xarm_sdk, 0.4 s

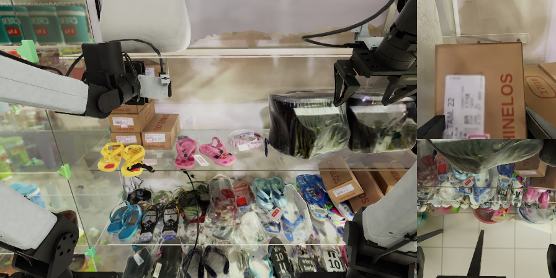R 196 -309 223, 47 2 -88, 4 -100 0, 98. L 393 188 236, 100 -6 2, 2 3 -100, 58. Camera -250 -3 336, 91 1 -41, 0 -100 -1
right.set_servo_cartesian([195.7, -309.5, 223.2, -179.8, -27.9, 2.0])
right.set_gripper_position(850)
left.set_servo_cartesian([392.9, 187.6, 236.0, -88.9, 1.9, -93.6])
left.set_gripper_position(501)

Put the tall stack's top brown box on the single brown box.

right.set_servo_cartesian([195.8, -309.5, 223.4, -179.8, -27.9, 2.0])
left.set_servo_cartesian([384.7, 152.5, 228.4, -89.5, 1.1, -117.0])
left.set_gripper_position(442)
